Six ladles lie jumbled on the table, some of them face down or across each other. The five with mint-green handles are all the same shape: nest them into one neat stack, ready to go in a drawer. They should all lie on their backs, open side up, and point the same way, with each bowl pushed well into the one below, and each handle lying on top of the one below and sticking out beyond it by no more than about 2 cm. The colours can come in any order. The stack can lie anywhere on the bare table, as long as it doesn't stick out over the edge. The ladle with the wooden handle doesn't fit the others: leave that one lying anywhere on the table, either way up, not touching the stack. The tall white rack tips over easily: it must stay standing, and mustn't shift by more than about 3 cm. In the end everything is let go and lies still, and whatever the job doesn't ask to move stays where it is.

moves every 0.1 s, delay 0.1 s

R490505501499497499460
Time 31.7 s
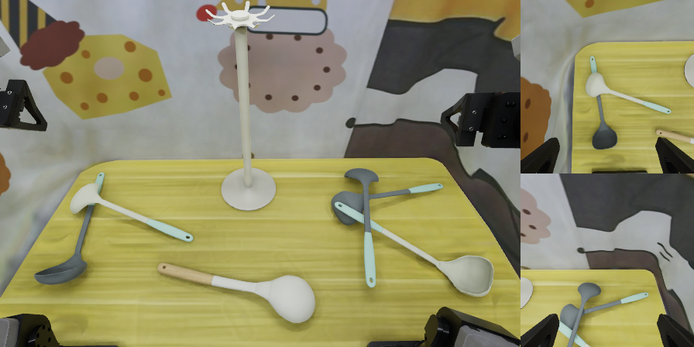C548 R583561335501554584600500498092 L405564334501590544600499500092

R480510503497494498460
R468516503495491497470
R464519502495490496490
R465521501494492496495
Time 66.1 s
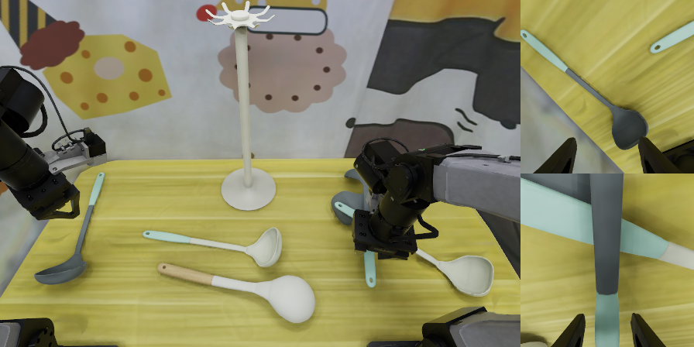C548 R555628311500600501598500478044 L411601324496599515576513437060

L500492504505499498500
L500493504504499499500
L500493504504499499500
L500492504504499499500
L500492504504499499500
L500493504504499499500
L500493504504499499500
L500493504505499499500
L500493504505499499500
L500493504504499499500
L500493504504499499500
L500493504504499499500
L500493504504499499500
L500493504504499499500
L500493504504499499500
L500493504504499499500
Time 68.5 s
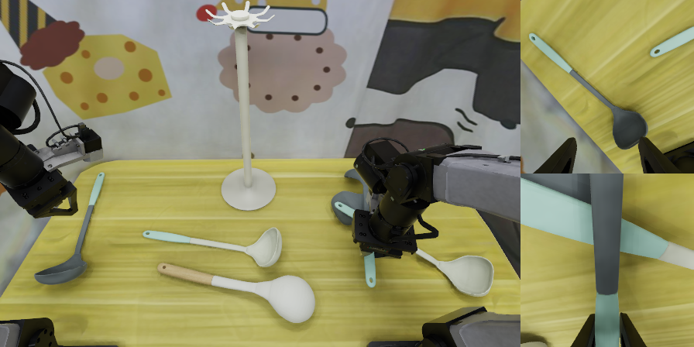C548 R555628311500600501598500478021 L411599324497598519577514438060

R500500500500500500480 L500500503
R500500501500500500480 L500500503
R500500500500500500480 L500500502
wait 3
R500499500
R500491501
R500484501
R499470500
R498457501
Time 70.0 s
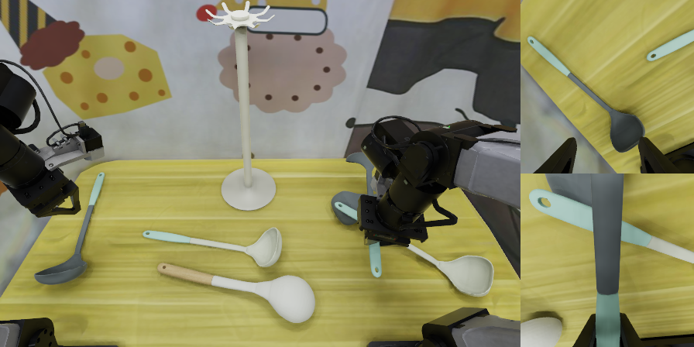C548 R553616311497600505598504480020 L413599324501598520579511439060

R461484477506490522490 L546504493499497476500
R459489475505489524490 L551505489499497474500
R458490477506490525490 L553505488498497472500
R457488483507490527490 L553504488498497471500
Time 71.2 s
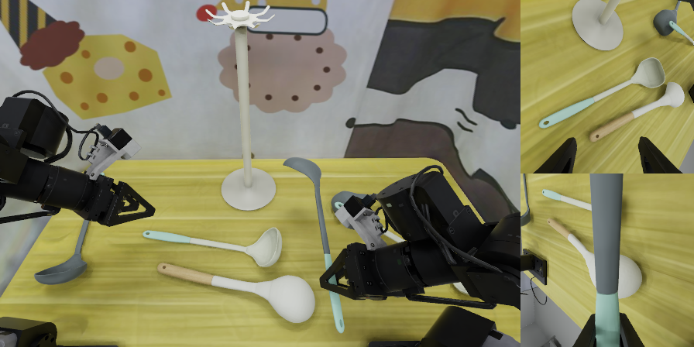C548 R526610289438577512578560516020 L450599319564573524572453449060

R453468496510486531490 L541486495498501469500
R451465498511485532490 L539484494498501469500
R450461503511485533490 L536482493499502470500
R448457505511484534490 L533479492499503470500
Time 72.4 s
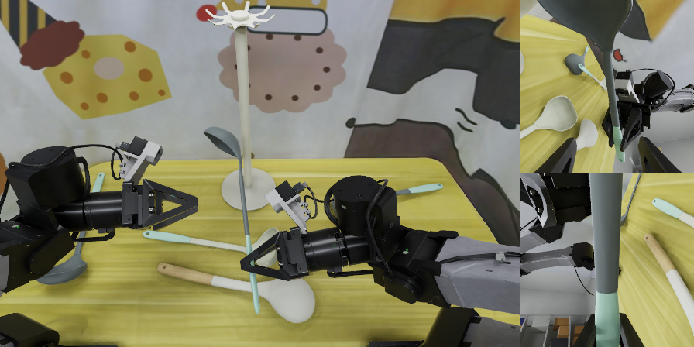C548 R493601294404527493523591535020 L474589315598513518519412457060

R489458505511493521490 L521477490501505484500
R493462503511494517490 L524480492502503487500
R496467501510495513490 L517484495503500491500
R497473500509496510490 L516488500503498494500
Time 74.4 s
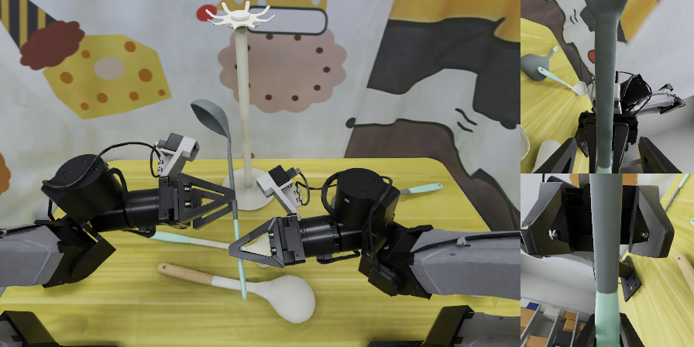C548 R490592296401510488504591542020 L490583313599498511502408460060

R498492501502499502490 L503496501504498498500
R498493502 L503496501504498498500
R498493502 L503496501504498498500
R498493502 L503496501504498498500
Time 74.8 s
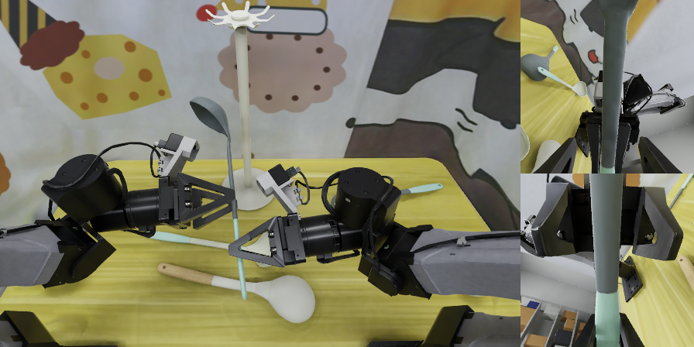C548 R490591296401509488503590543020 L490582313599498511502409460060

R498494502 L503497501503498499500
R498494502 L502499502503498499500
R498494502 L501500502
R498494502
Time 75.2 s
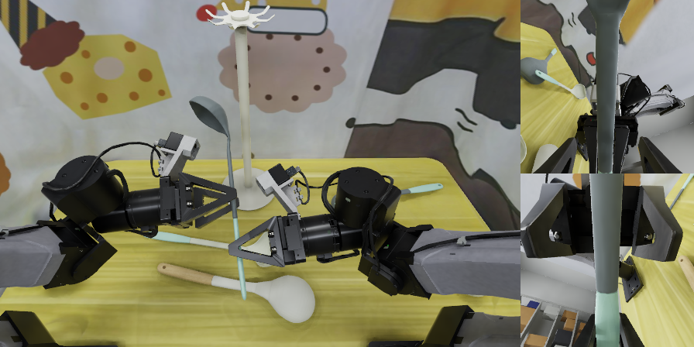C548 R490591296401509488503590543020 L491582313599496513502409458060

R499494502
R499495502
R500497501
hold
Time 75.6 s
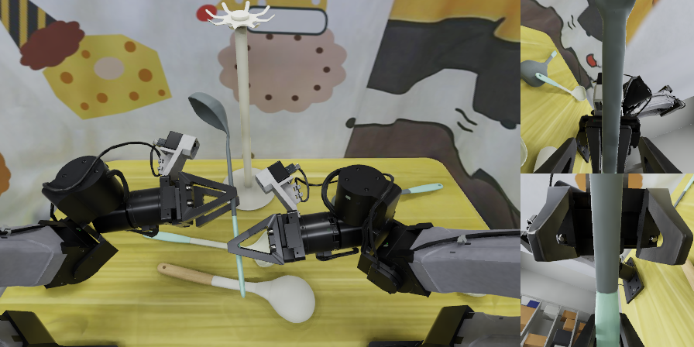C548 R490590296401508488502590544020 L491581313599495513502410457060

hold
R500499500 L500500499500500500460
R500500500 L500498498500500500460
L500498499499500500460
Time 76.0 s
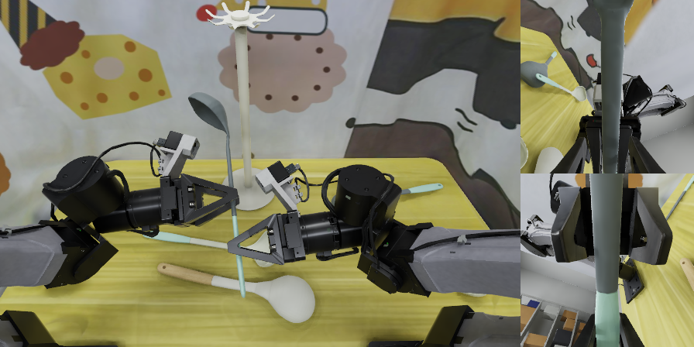C548 R490590296401508488502590544020 L491581313599495513502410456031

L500499499499500500479
R500500500500500500530 L499499500499500500487
R500499499500500500530 L499499500499500500487
R500500499500500500525 L499499499499500500487
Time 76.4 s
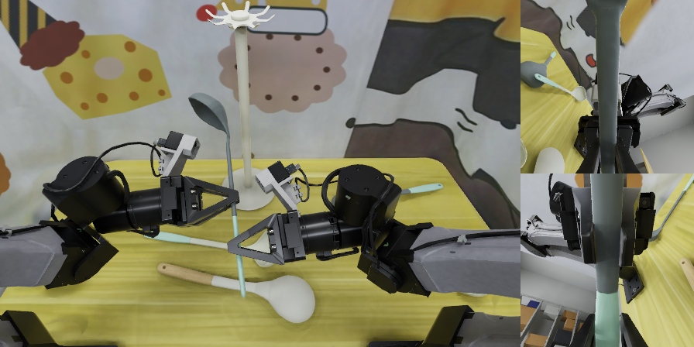C548 R490590296401508488502590544036 L491581313599495513501410456013

hold
hold
hold
hold
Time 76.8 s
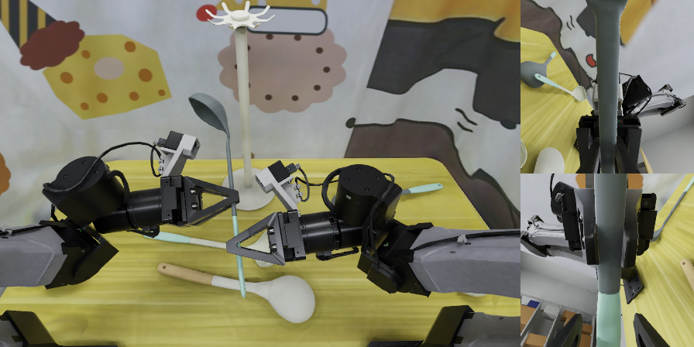C548 R490590296401508488502590544049 L491581313599495513501410456013

R506500500500500500495
R513500502500500500495
R524500503 L496500499
R533503501 L492500499
R534515499499499494500 L488502498500500501490
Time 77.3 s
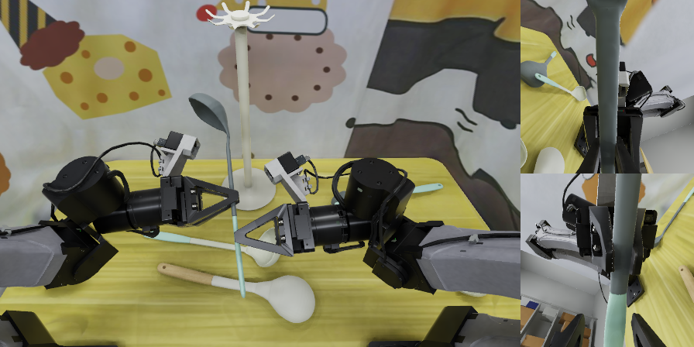C548 R494586299401505490500588547045 L491581313599495513501410456013

R530525497499499490500 L485506496501501503490
R523536497501499486500 L486515496504503509490
R519542498502500483500 L490522494508506514490
R520543501504501480500 L494529492511509519490
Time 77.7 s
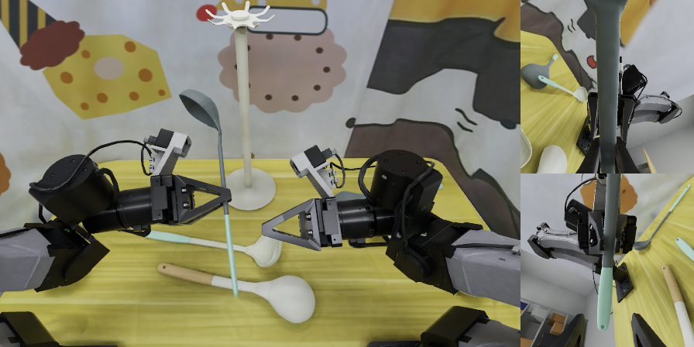C548 R502588302401510494505585552045 L488581312599497514504412453013

R522539503507501479500 L496530492513511521490
R526537504510502477500 L496527493515512521490
R530539503510502475500 L494528492515512521490
R536541503509502473500 L492529493515513522490
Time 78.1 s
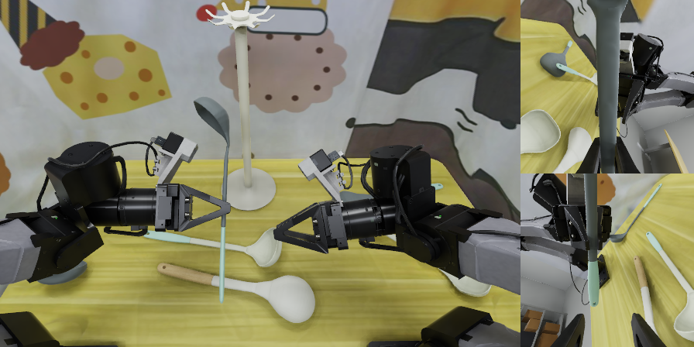C548 R508595305404526499520577561045 L488588311599515507516420442013

R540540503509502472500 L490529493514514523490
R543539501508500471500 L488526494514514523490
R545539499507499470500 L486529494512515523490
R548537497506498471500 L484533496509514524490
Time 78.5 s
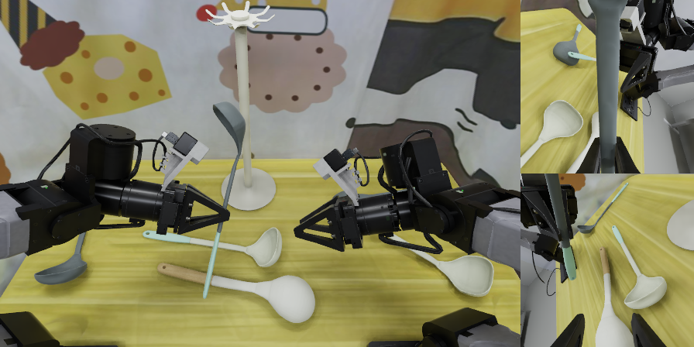C548 R519602311412546510539560570045 L487591311594534501524436427013

R550535495505497471500 L482533497508513525490
R537529490501496478500 L484526496505510519490
R537526489500495478500 L483522496505510518490
R540524489500495478500 L482521497505511518490
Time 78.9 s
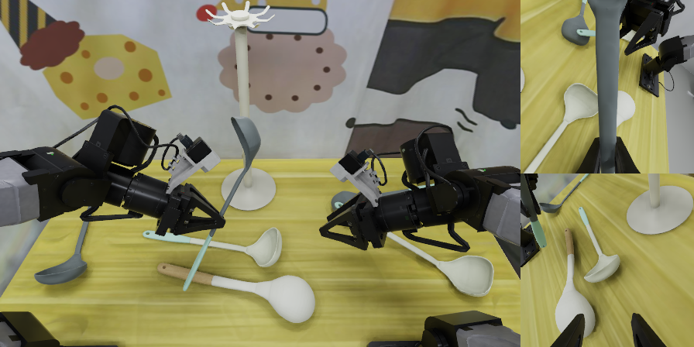C548 R531607315425563518552540575045 L484598311584554496528451417013

R536520491499496481500 L485517499503509515490
R538519490499495481500 L484516500504510516490
R540520489498495480500 L482518499504510517490
R537518488497496482500 L484515500503509515490
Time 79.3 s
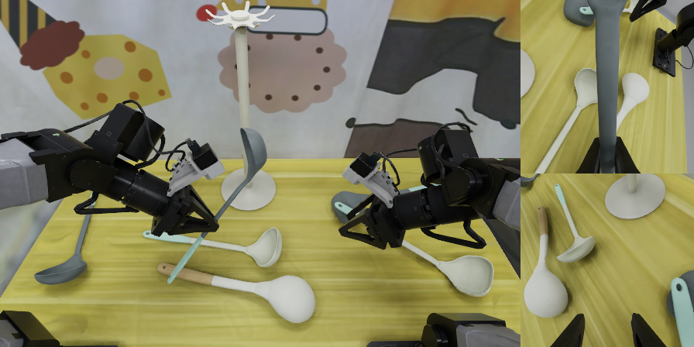C548 R543610318436573524557524578045 L481601312575566495527463411013

R538518488498495482500 L482516500502510515490
R540518488498494481500 L481517500502511516490
R537517489497495483500 L483516500502510515490
R538517489497494482500 L481517500502510516490
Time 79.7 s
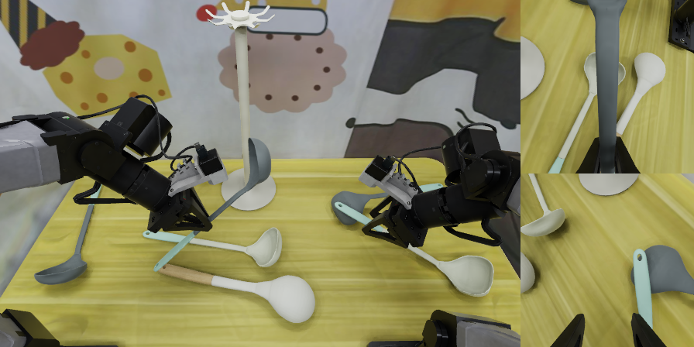C548 R555613320450581530560508580045 L477604314564577495523474406013

R540517489497494482500 L480517500502511517490
R536516488497495484500 L482516500501510515490
R531515487496495486500 L480518501501512517490
R527514488496494487500 L477520501502513519490
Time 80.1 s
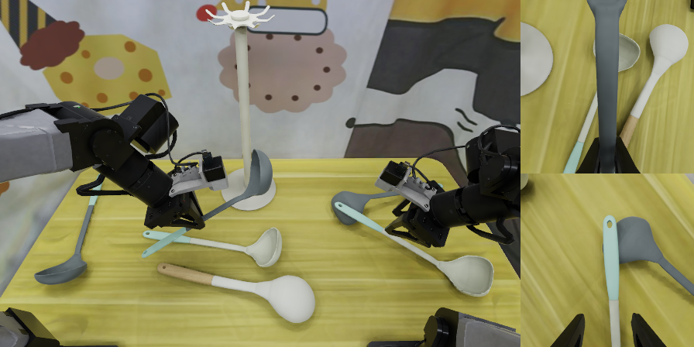C548 R567616322464587534559493581045 L473608317551586496518485403013

R518512487495496491500 L475521503503515522490
R509511487494497495500 L473523503503516523490
R502509488493497498500 L472522503503516524490
R500508488493498499500 L472522502503517524490
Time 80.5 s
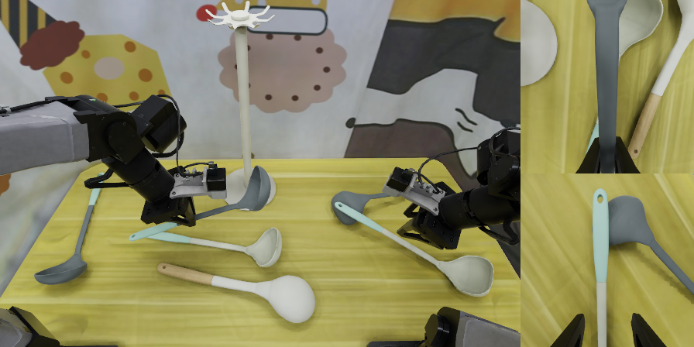C548 R573617322470589535555487582045 L468612321534594499508497400013

R500508487493499500500 L472521502503517524490
R500507488493500500500 L473521503503516523490
R499507488493500500500 L480523500501512519490
R499507488493500500500 L486524497498509514490
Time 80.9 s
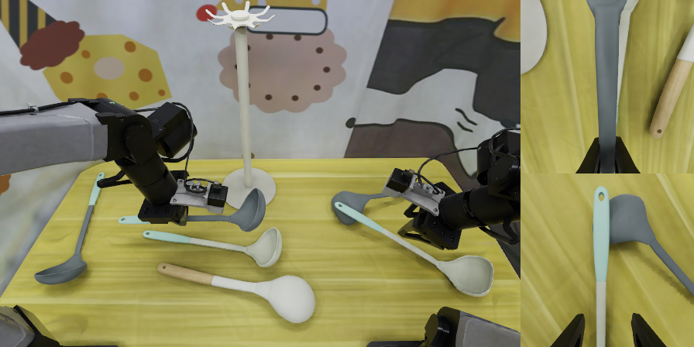C548 R573617322471589534554486583045 L462618324514599505492506400013

R499507488493500501500 L492524495497506510490
R499507488493500501500 L494523494496504508490
R499507488493500501500 L495523491495502506490
R498507488493500501500 L495522490494501505490
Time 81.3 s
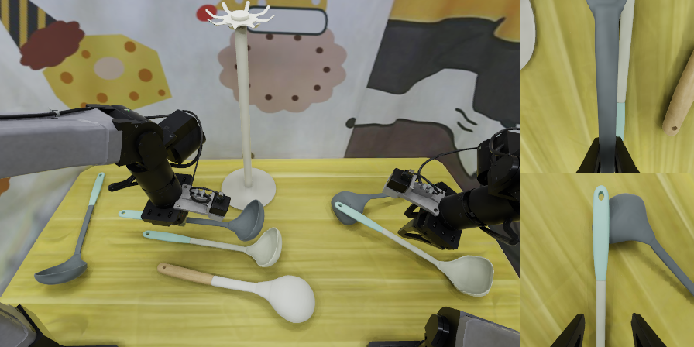C548 R573617322471589534554486583045 L461621326507599508486509401013

R498507488493500501500 L495522488493501504490
R498507488493500501500 L496522488493501504490
R498507488493500501500 L497522487493500504490
R498507488493500501500 L496519487493500503490
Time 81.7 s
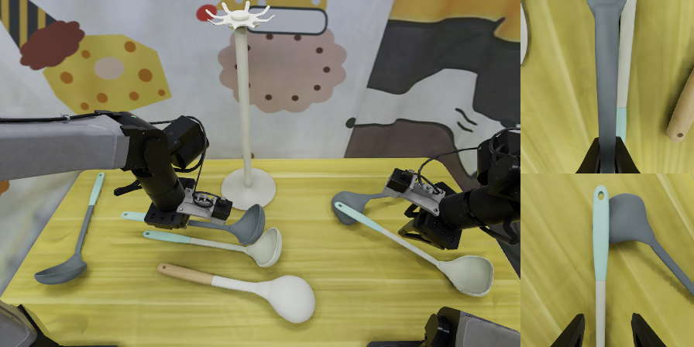C548 R573617322471589534554486583045 L461624326505600508485509402013

R498507488493500501500 L495517487493500503490
R498506489494500501500 L493514488493499503490
R498504490495500501500 L493513488493499504490
R498504491496500501500 L493513487492499504490
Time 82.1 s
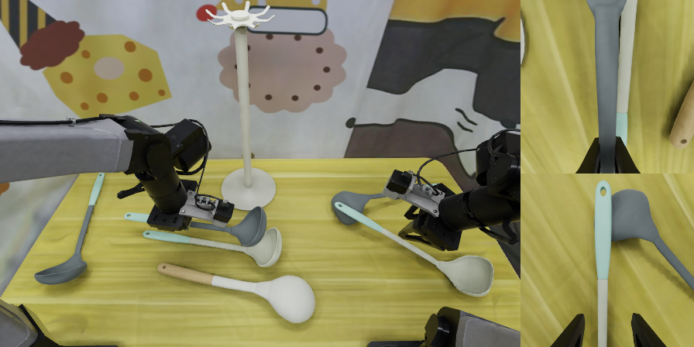C548 R573618321471590533554487583045 L462625326506599508484509402013

R498504492496500501500 L493513487492499504490
R498503492496500501500 L493513487493499504490
R498503492496500501500 L493513488493499503490
R498503492496500501500 L493513488493499503490
R498503492496500501500 L493513487492499503490
R498503492496501501500 L493513487492499504490
R498503494497501501500 L493513486492499504490
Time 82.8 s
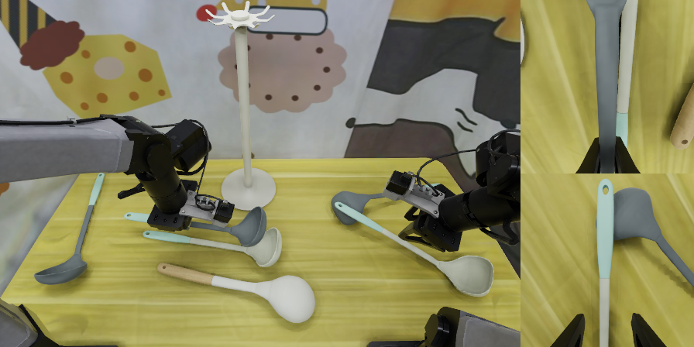C548 R573618320471590531554488583045 L462625326506599509484509402013

R499502495 L493513487492499503490
R499502496 L493512487493499503490
R499502496 L493512487493499503490
R499502497 L493512487492499503490
R499502497 L493512487492499504490
R499502497 L493512487492499503490
R499502497 L493512487493499503490
R499502497 L494512488493499503490
R499502497 L493512487493499503490
R499502497 L493512487492499503490
R499502497 L493512487492499503490
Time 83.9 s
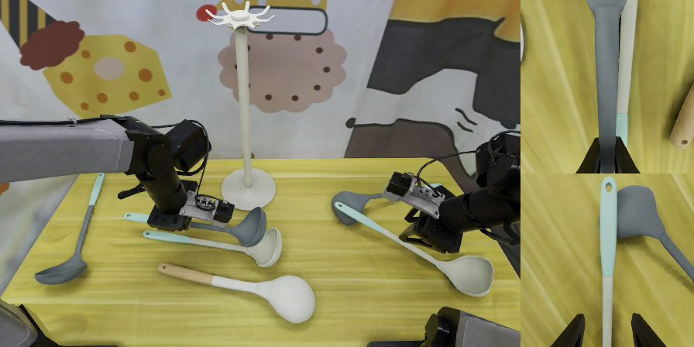C548 R573618320471591530554490583045 L462625326505599509484509402013

R499502498 L493512487492499503490
R499502498 L493512487493499503490
R499502498 L494512487493499503490
R499502498 L494511488493499503490
R499502498 L495510490494499503490
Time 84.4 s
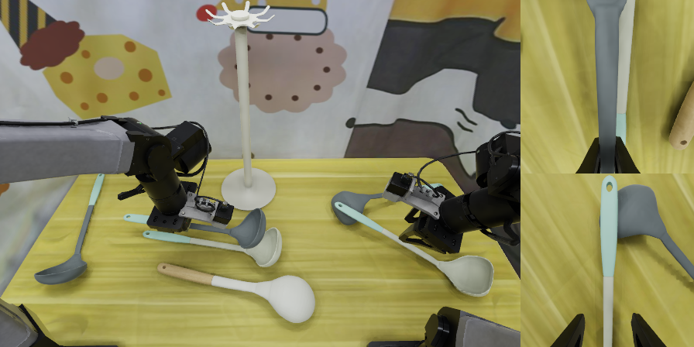C548 R573618319471591530554490583045 L461626326505600508484509402013

R499502498 L495509490494499503490
R499502498 L495508490494499502490
L495508490494499502490
L495508490494499502490
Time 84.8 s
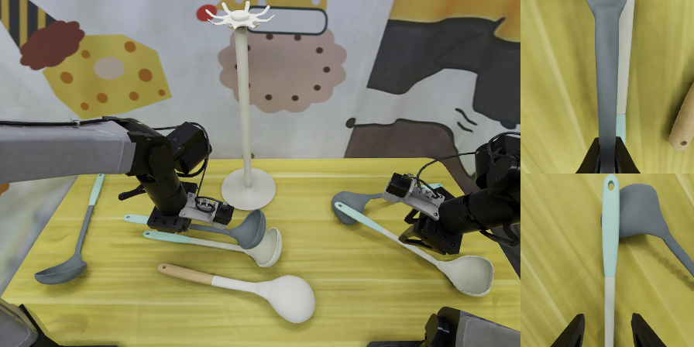C548 R573619319471591530554490583045 L461626326505600507484508402013

L495508490494499502490
L495508490494499502490
R499503502 L498509489494499503490
R498508503 L500510489495500504490
R497515507501500499500 L504511489496500505490
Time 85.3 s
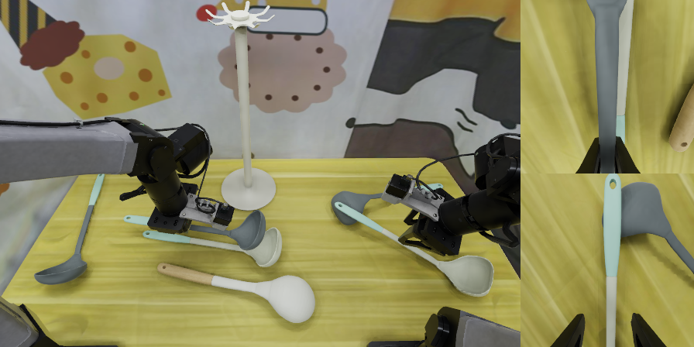C548 R573619318470591529555492583045 L461628325504600506484507402013

R497519511503500498500 L507509490497500505490
R498515513504500498500 L505507493498499505490
R499513515505500497500 L504505497499498504490
R500510517506501497500 L504502500500497503490
